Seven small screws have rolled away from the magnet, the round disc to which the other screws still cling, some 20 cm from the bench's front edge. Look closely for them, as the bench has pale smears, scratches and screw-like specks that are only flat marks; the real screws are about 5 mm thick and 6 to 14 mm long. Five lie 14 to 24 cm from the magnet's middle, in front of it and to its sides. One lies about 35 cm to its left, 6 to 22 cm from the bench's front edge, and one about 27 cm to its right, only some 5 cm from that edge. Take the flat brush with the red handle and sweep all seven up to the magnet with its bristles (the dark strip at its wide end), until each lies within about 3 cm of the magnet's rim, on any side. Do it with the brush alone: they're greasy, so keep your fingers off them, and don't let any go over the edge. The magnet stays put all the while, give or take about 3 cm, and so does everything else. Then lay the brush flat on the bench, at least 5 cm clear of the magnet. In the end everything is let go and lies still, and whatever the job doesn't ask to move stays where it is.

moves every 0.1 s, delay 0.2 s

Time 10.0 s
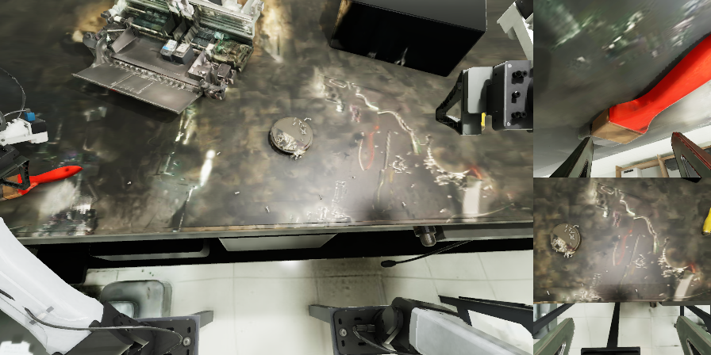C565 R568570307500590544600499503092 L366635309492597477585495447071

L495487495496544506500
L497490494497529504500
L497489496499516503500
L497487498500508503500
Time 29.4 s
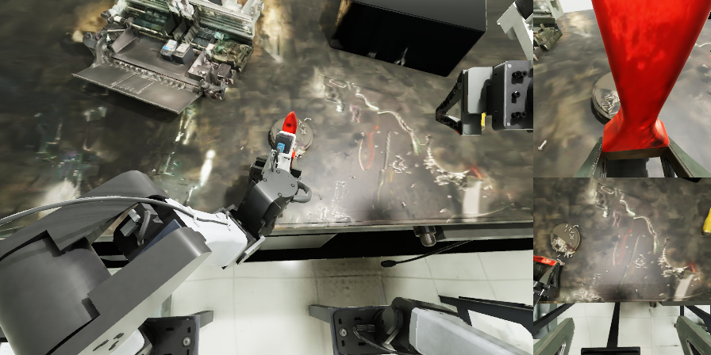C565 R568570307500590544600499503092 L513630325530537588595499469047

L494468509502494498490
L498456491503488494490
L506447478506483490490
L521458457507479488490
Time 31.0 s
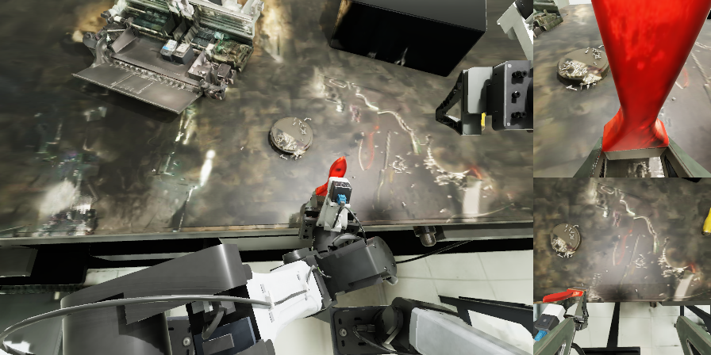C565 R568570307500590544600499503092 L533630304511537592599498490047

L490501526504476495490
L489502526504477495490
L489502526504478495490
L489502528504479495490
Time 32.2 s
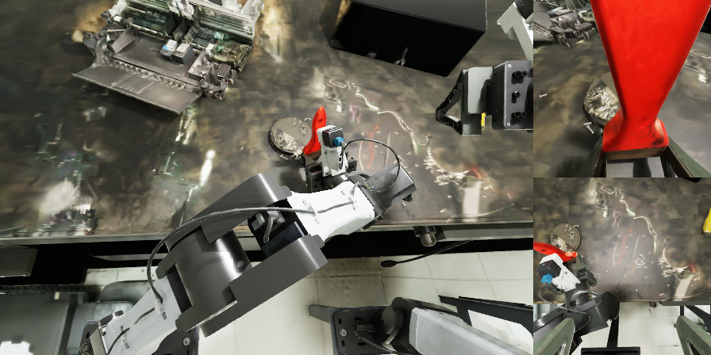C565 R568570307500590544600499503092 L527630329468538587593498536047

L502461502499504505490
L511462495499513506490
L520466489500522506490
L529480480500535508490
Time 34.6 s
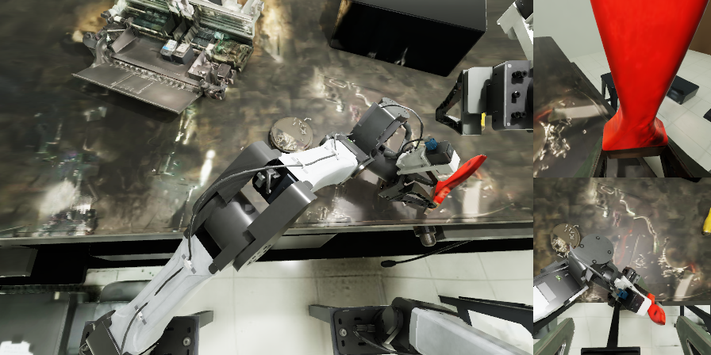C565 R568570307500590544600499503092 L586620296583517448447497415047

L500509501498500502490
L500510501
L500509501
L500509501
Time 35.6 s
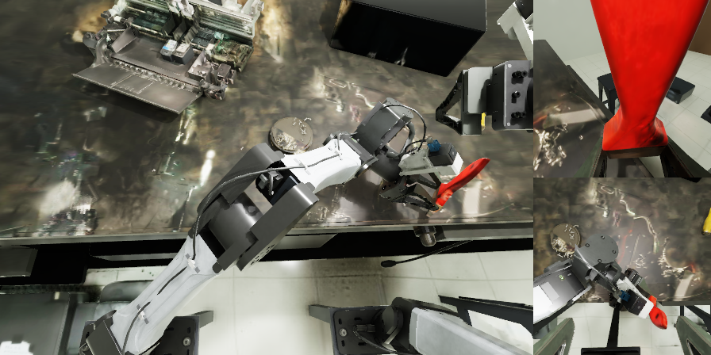C565 R568570307500590544600499503092 L587620295582517445445497417047

L500506501
L500506501
L500505501
L501506500
L501506500
L500506501
L500505501
L500505501
L501505501
L503507503501499500490
L505509506502499498490
L500527510502498499490
L494543512
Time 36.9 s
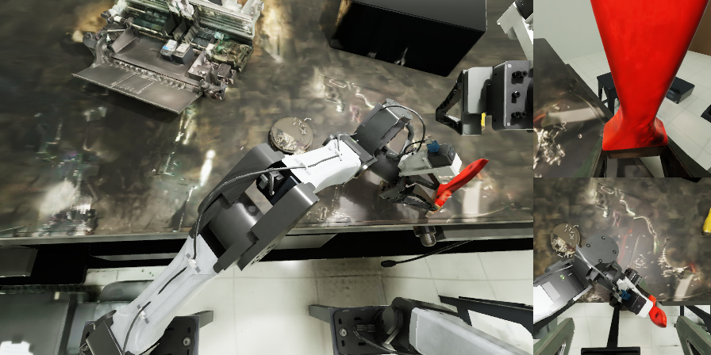C565 R568570307500590544600499503092 L587621295582517445445497416047

L484543511499500501490
L474537512498501502490
L466513518500501498490
L461498523503500497490
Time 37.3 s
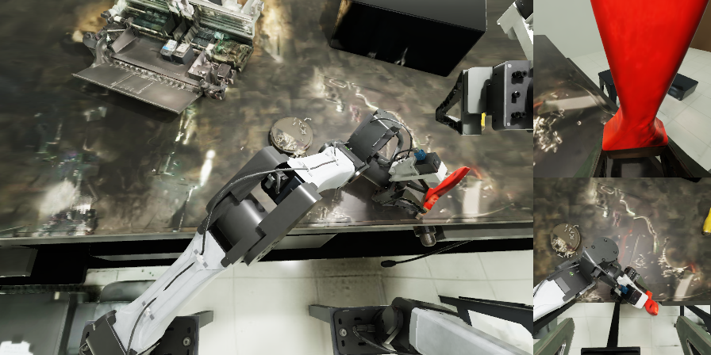C565 R568570307500590544600499503092 L585630297582516445445499417047

L457498527503498499490
L457498530505496498490
L458498528506496497490
L459498525506496499490
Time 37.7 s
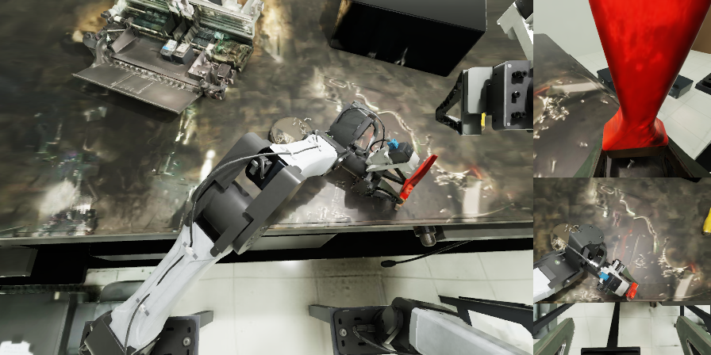C565 R568570307500590544600499503092 L575630303582516445445498417047

L459498525506495499490
L460498526509494498490
L462495529511493499490
L464490532513493501490
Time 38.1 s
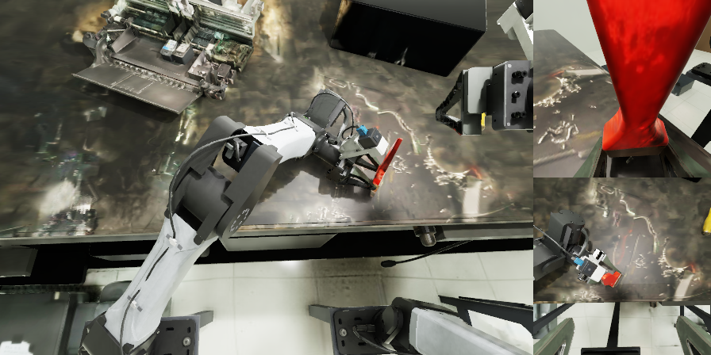C565 R568570307500590544600499503092 L561631311585517449449498414047

L464490531513493500490
L464489531514494499490
L462497528510495498490
L461503526508496497490
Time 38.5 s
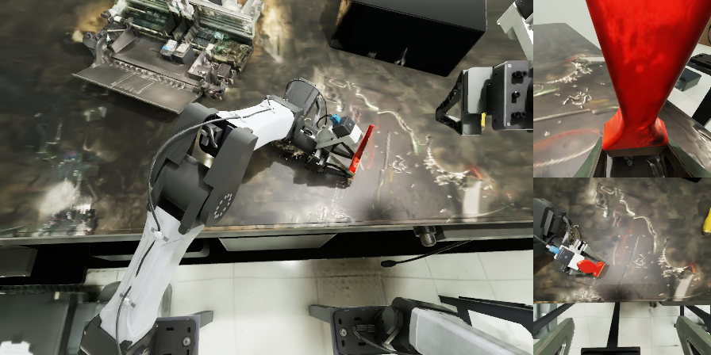C565 R568570307500590544600499503092 L550631318587521455454497411047

L465502524509497496490
L468503522508499495490
L472504519507500496490
L474504519508500496490
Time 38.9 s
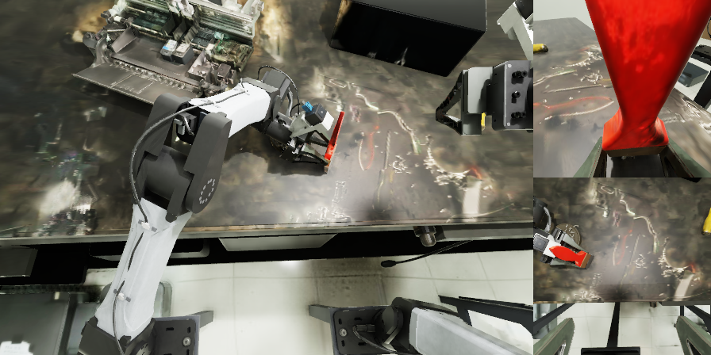C565 R568570307500590544600499503092 L537630325589523460459497409047

L478503517507499496490
L481504514505499498490
L488483510504499498490
L494463507504499498490
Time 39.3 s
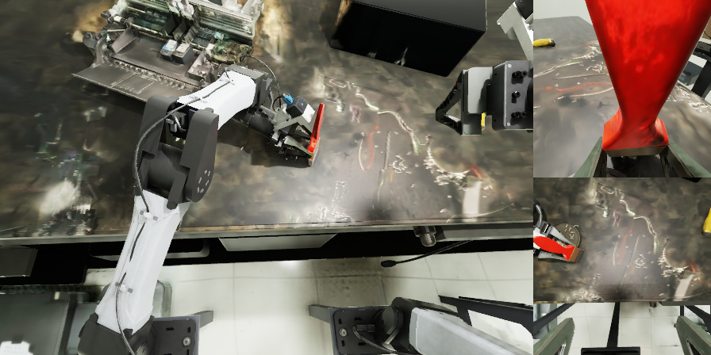C565 R568570307500590544600499503092 L529631330589523461460498408047

L498449505504499497490
L498441504504499497490
L493451503503497498490
L487465502503495499490
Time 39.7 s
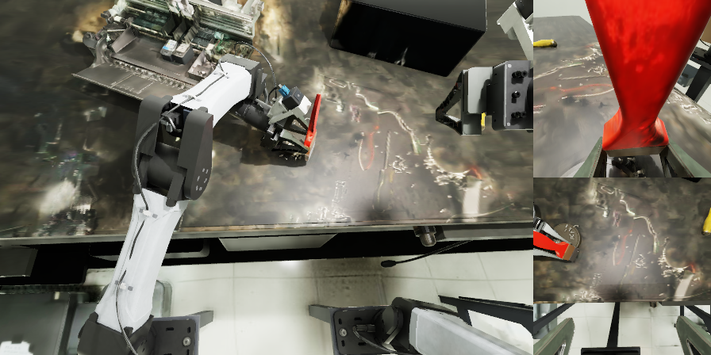C565 R568570307500590544600499503092 L527624330589524460461493408047

L473478498500491501490
L462488495497488502490
L448490492497484503490
L441488490498482502490
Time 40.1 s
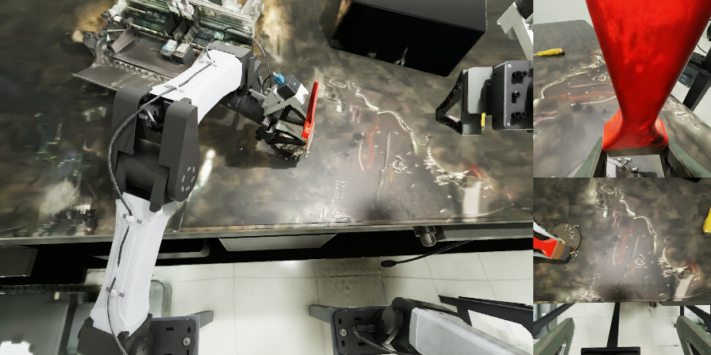C565 R568570307500590544600499503092 L522618330590525465465498406047

L430486487499479502490
L422488485501477502490
L413491484503475502490
L409493483506474503490
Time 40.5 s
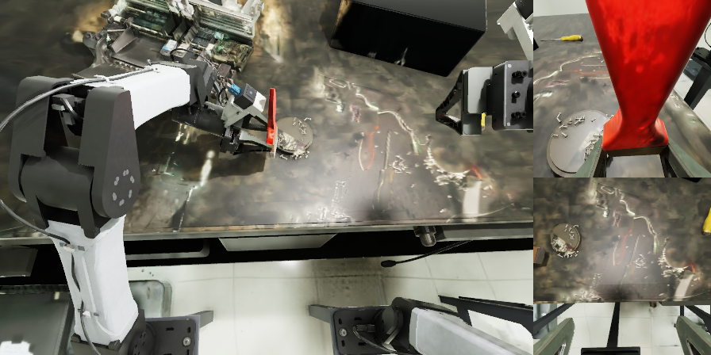C565 R568570307500590544600499503092 L498618326595528488488498401047

L407494482506474503490
L407495480505474504490
L409497481504475504490
L412499481504475504490
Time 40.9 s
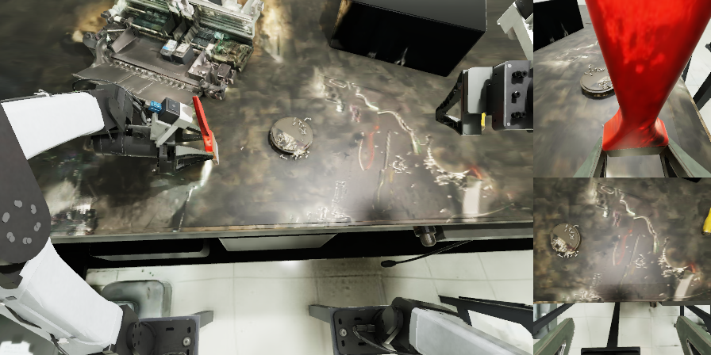C565 R568570307500590544600499503092 L466617320593532520521497402047

L425508484503478503490
L437517486500481502490
L459517490500487501490
L473518493499491499490
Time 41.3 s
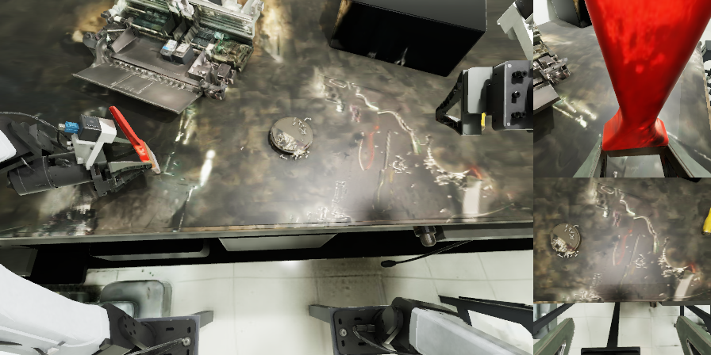C565 R568570307500590544600499503092 L440618316583534543546498411047

L488512495500496499490
L495507497
L500502499
L502500500
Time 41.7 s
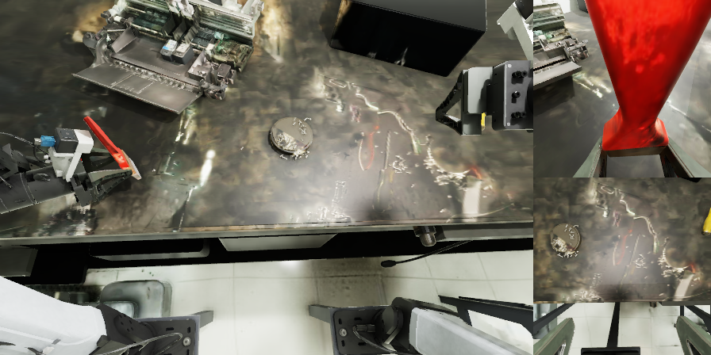C565 R568570307500590544600499503092 L431622314579535551555498416047

L502500500
L502500499
L502499499
L502499499
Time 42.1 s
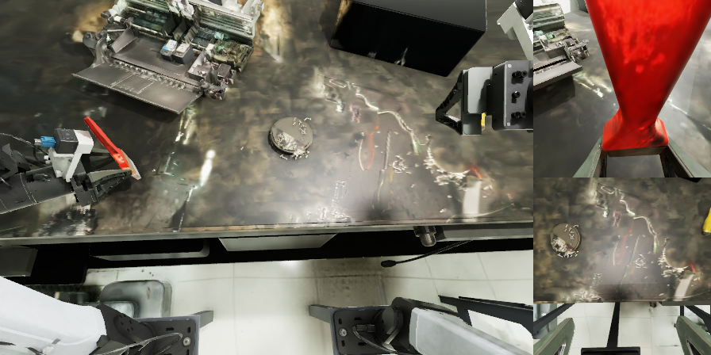C565 R568570307500590544600499503092 L430622314579535551555499416047

L502500499
L502500499
L502499499
L502499498
L502499498
L502500499
L502500499
L502499499
L502499498
L501508497497499499490
L500517496495499500490
L505526496493499499490
L510533496491499497490
L517525501493499496490
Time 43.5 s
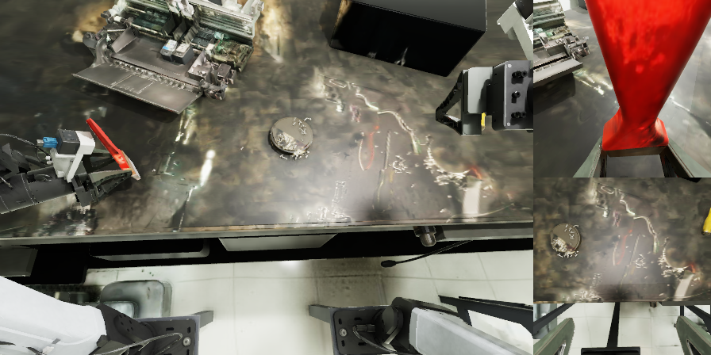C565 R568570307500590544600499503092 L430624315578537551555500416047

L523513507496500495490
L529504515499505496490
L534505519499510499490
L539505518499515500490
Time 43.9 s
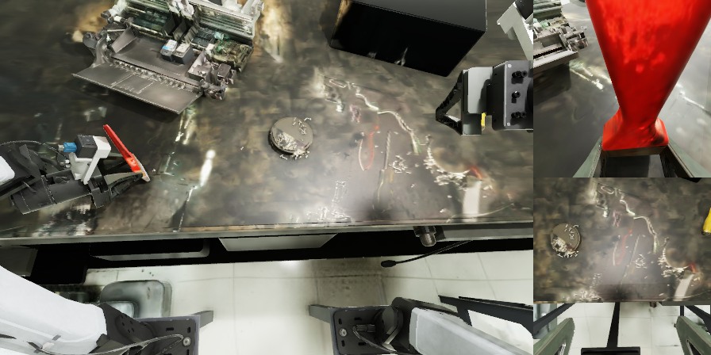C565 R568570307500590544600499503092 L434631318578537550554500416047

L539505517499518501490
L540506514497517500490
L541505514497515500490
L541505513496512500490
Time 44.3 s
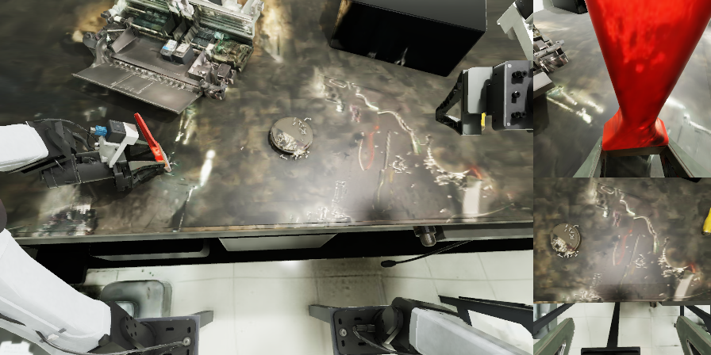C565 R568570307500590544600499503092 L445631324585537537540499408047

L542505512494509499490
L543504507493506499490
L544503502491505498490
L543504499489502499490
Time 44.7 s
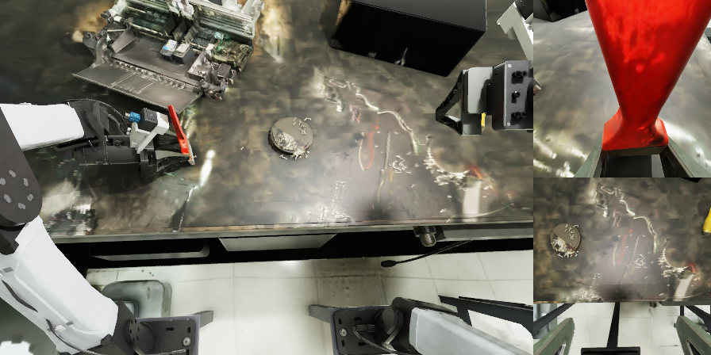C565 R568570307500590544600499503092 L459631329590537524526500403047

L541504499489500500490
L539505498489498502490
L537506498488496502490
L535506499488494502490
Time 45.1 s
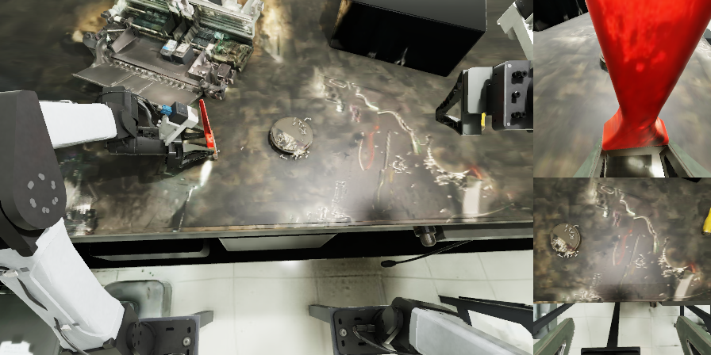C565 R568570307500590544600499503092 L474631333591536520521500402047

L533507499488493502490
L532507500489491502490
L533507501490490503490
L534513501489491503490
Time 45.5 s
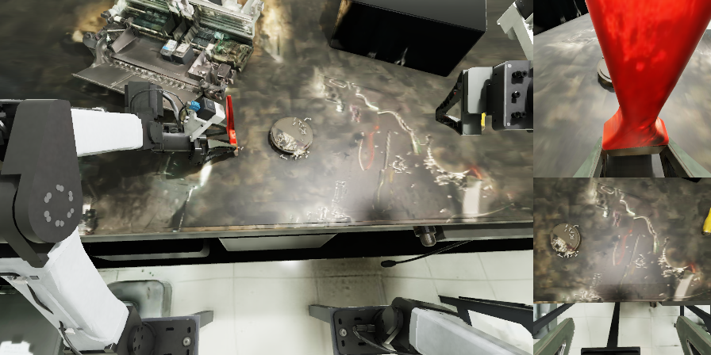C565 R568570307500590544600499503092 L485631335590537522523501403047

L535519501489493503490
L531513505493495502490
L526508508497497501490
L516495507499498502490
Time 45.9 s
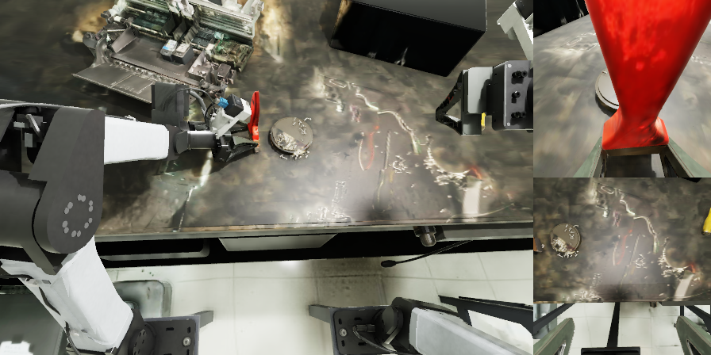C565 R568570307500590544600499503092 L497631337589538525527500404047

L510483505501498502490
L501473502504499506490
L495463501508499510490
L483463493509500522490
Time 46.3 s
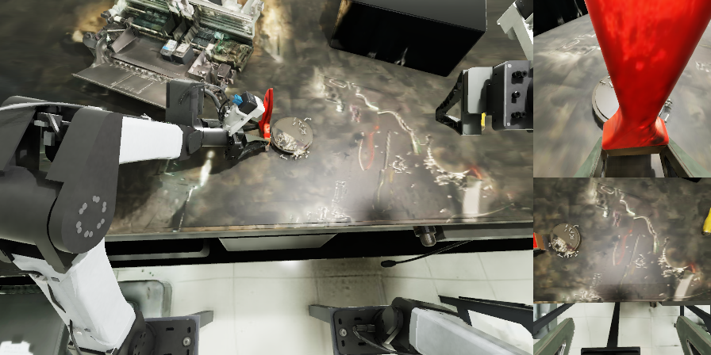C565 R568570307500590544600499503092 L501631338588541525528498404047

L474467487509501533490
L460478476507502545490
L451488470504503553490
L444495464501502557490
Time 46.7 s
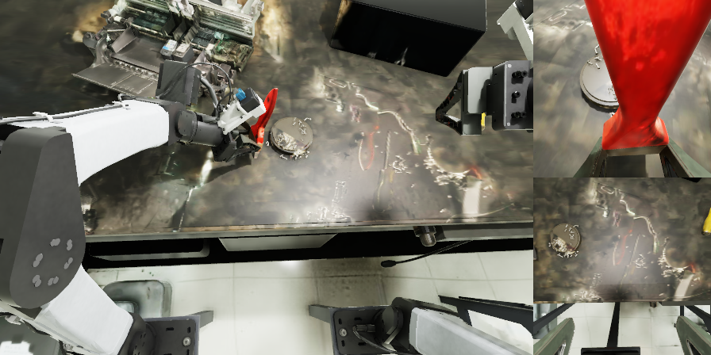C565 R568570307500590544600499503092 L493625328571568518529495404047

L440497462500502559490
L442503457498501556490
L444507454496501552490
L458507464497500538490
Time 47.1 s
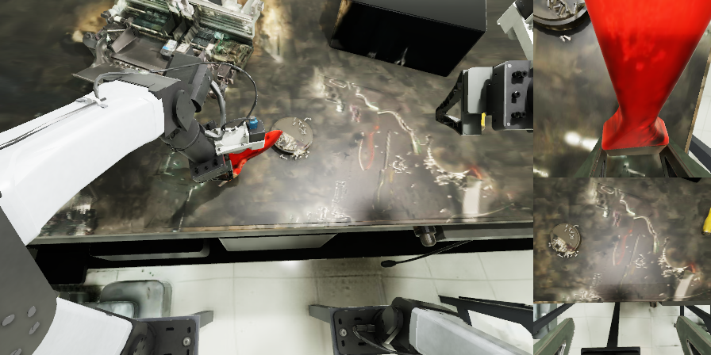C565 R568570307500590544600499503092 L478626308522598503524497403047

L470507471497500526490
L483501487501499514490
L490498494502499508490
L497499499502499502490
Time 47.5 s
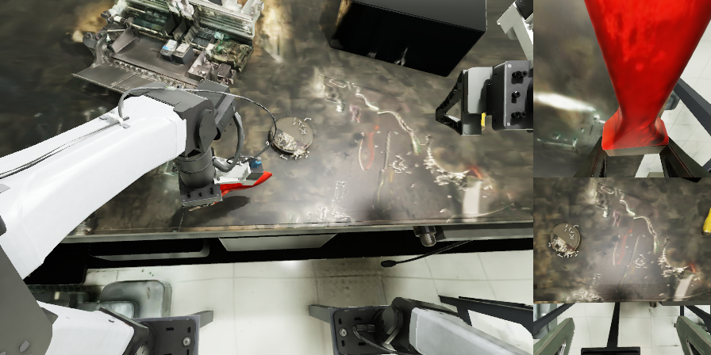C565 R568570307500590544600499503092 L470628299492600496521498402047

L502501501501500499490
L503501501
hold
hold
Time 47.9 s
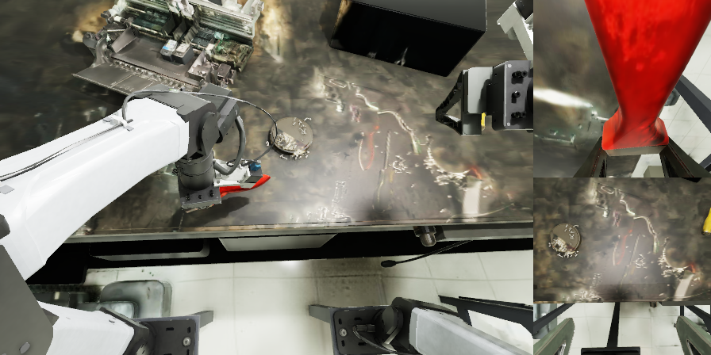C565 R568570307500590544600499503092 L469628298489599497521499402047

hold
L498502502500498507490
L495503505501497514490
L497510507500497520490
L497514507500498523490
L500517508501499518490
L501518508502499512490
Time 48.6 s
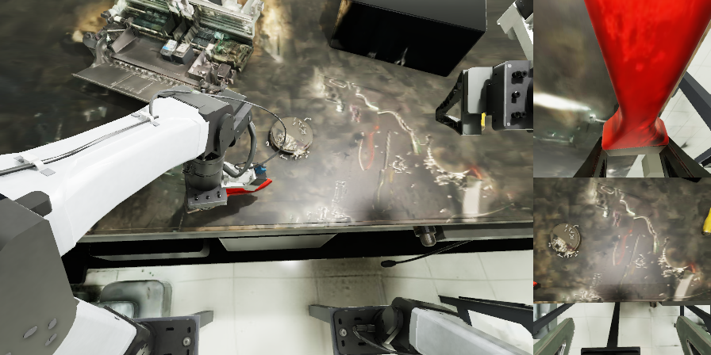C565 R568570307500590544600499503092 L470631298478597494521498402047

L498517503501499508490
L495518497500500506490
L495514497500500504490
L494512495499500504490
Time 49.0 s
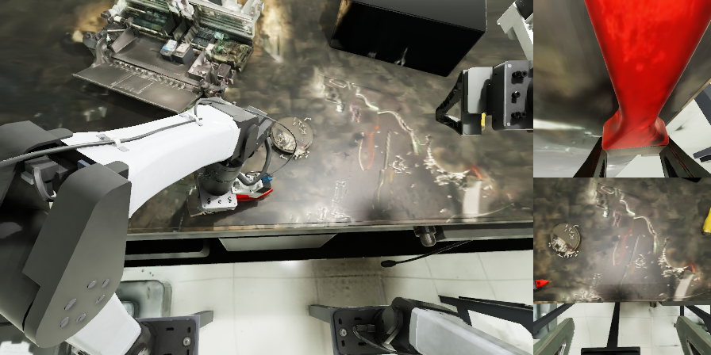C565 R568570307500590544600499503092 L470638299467594491521498402047

L495508497499500504490
L495505497500500504490
L497503500500500502490
L499502502500500500490
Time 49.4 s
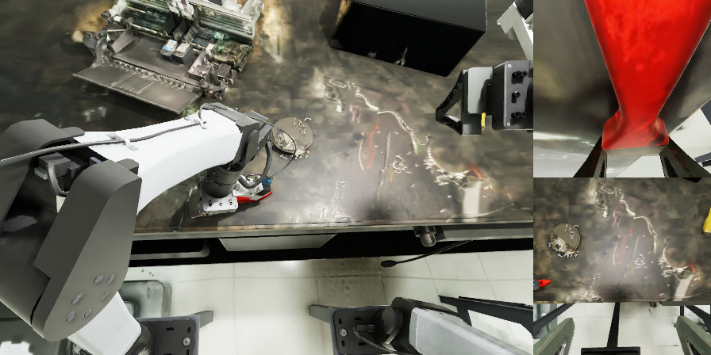C565 R568570307500590544600499503092 L470640298467594491521498402047

L499502502500500500524
L499502501500500500524
L499502502500500501520
L498502501
L498502502
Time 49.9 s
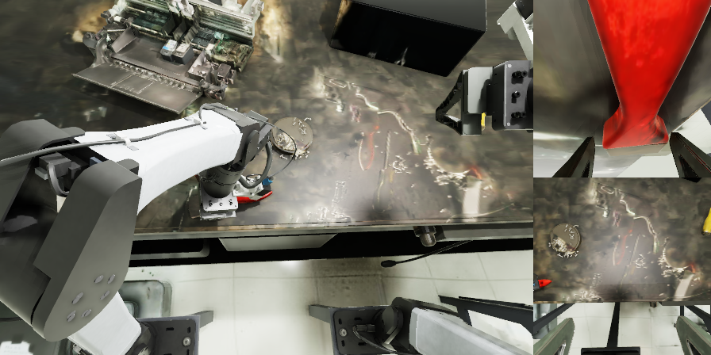C565 R568570307500590544600499503092 L470640298467594491521498402069

L498502502
L500490503502500500500
L503479505504500500500
L504462506505500499500
L505449506505499499500
L507441507506499498500
L508442507506499498500
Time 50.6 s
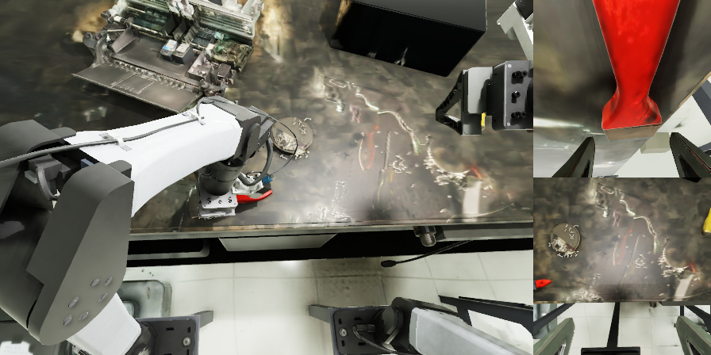C565 R568570307500590544600499503092 L470632298466593489521497402069

L506455505505500498500
L505467504505500498500
L503480503504500498500
L502487502504500499500
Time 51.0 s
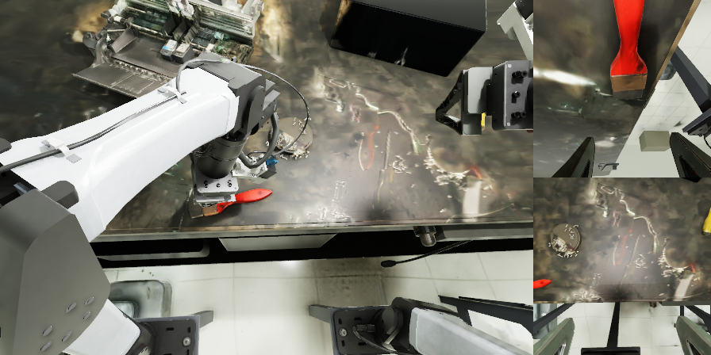C565 R568570307500590544600499503092 L472618299467594491521499402069

L500495501502500500500
L499501501500500501500
hold
hold
